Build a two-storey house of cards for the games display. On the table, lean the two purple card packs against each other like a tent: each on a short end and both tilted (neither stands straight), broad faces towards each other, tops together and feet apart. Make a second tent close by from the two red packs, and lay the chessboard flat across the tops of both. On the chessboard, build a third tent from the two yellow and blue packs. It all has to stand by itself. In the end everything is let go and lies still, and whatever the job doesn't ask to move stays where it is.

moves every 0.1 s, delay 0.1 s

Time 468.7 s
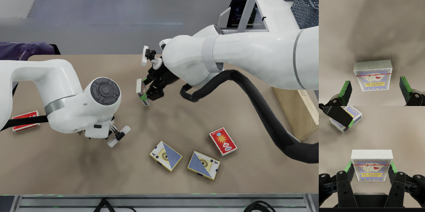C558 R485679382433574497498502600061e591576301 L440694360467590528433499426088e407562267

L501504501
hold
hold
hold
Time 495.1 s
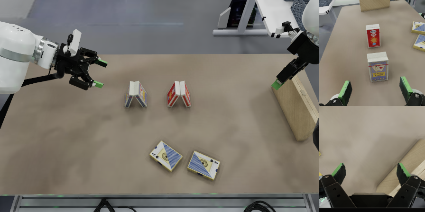C558 R599658374474596491574526562088e600558266 L454665387586551497497500400088e402569286

R525497496490512488500 L481498501
R524499496490512488500 L483499501
R522499496490512489500 L484500501
R519500497490511489500 L485501501
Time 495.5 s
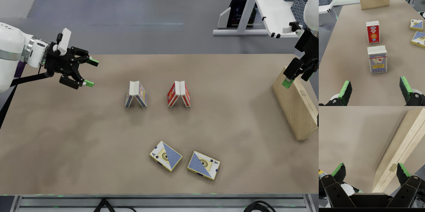C558 R609657372488597481587520544088e602560271 L447664387586551497497500400088e400569286

R518499498490511489500 L487501501
R511499499494507493500 L493501500
R510500499494507493500 L494500500
R511500497493509491500 L493501501
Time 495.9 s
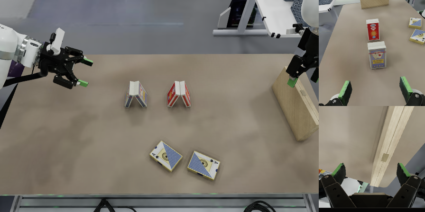C558 R615657371497596471595512529088e606562277 L442664387586551497497500400088e399569287

R509500499493506493500 L492501501
R508500501494506494500 L493501500
R509499498494508493500 L495501500
R507500499495506493500 L495500500
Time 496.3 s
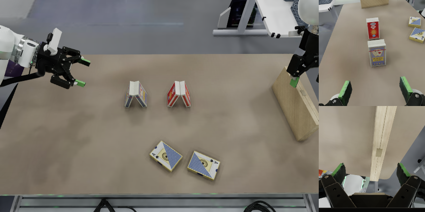C558 R617657371502593463598506519088e607564282 L440665388586551497497500400088e398570288

R507501500497504496500 L495501500
R508500499498502498500 L495501500
R507500499 L495501500
R505500499 L496501501
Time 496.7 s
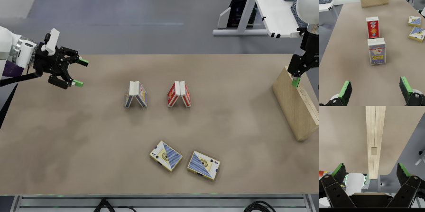C558 R620658371504591459599502514088e608565285 L438665388586551497497500400088e398570288

R503500499 L498501500
R503500499
R503500499
R503499499
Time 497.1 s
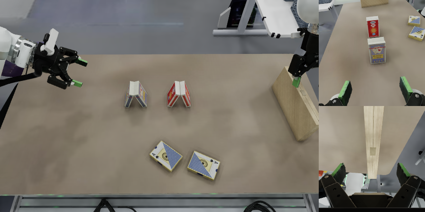C558 R620658371504591459599502514088e609565285 L437665388586551497496500400088e398570288

R502500499
hold
hold
hold
R500507500500500499480
